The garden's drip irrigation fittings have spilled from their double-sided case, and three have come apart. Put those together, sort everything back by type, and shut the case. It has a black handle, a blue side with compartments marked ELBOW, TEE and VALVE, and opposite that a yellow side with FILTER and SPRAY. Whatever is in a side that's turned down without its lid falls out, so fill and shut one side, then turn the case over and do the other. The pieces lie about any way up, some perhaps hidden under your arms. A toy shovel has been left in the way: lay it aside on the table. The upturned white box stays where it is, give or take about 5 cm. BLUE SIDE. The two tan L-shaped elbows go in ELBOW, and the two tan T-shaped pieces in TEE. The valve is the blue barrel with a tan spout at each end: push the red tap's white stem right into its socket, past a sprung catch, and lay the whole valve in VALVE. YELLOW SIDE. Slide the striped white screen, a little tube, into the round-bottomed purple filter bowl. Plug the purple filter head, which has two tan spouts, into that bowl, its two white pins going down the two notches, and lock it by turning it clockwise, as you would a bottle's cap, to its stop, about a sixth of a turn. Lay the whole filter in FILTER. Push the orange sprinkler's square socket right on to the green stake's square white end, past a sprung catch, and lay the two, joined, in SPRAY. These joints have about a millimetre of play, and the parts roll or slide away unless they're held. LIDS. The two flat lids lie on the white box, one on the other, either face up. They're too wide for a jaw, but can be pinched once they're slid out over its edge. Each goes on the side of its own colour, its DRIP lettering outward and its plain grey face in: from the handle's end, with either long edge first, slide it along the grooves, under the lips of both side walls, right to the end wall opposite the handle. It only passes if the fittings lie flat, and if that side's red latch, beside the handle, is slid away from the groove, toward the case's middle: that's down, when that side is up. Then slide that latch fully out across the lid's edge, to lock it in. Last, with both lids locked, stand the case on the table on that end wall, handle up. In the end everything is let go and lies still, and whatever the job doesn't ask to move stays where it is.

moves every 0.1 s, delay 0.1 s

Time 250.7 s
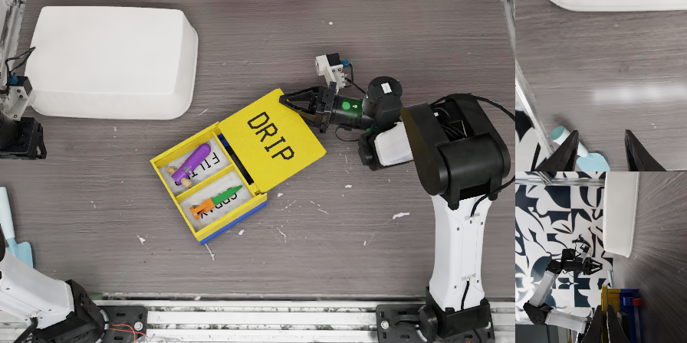C571 R509693355403502522503600503005 L391694327500600500600500495048

R500504500
R500504499
R500505499
R500505498
R499506498
R499506497
R497506497
R496506496
R495506495
R494505495
R492505494
R490505492
R491505492
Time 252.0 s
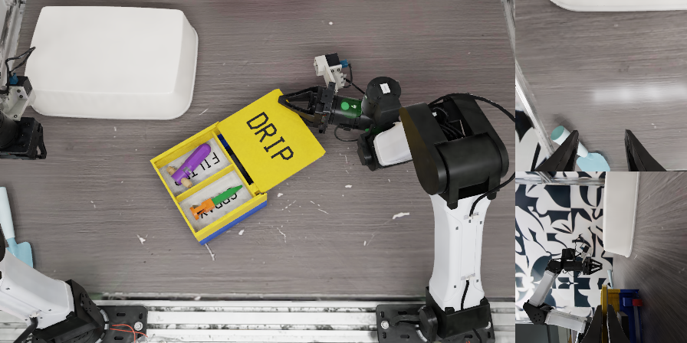C571 R508694355403502522503600503005 L391694327500600500600500495048

R491505491
R491505491
R492505492
R493505492
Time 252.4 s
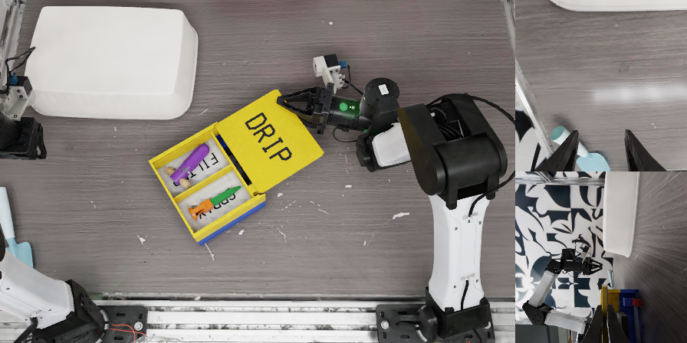C571 R508694355403502523503600503005 L391694327500600500600500495048

R493505493
R493505493
R493505493
R493505493
R494505493
R496504493499499499496
R499502494
R503498496499498499496
R507494498499497499496
R516494504
R525495510
R527495513500499499496
R528495515500502500496
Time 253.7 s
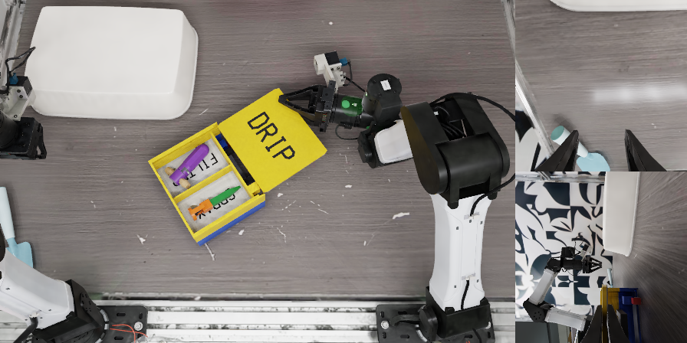C571 R510694356402503521504600502005 L391694327500600500600500495048

R514492509
R500490502502501501496
R494488497
R493488496500499502496
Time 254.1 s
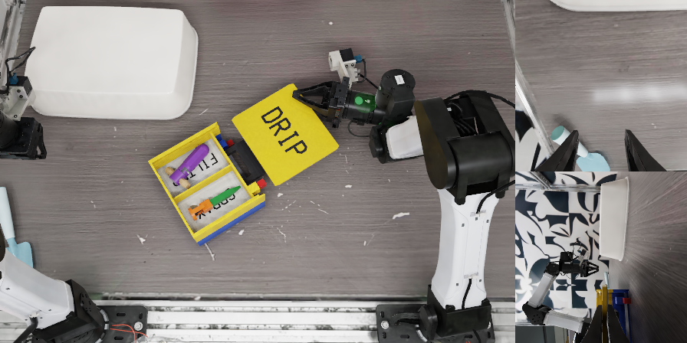C571 R515695359403504524505600504005 L391694327500600500600500495048

R495488496
R499488498
R501488499
R501487500
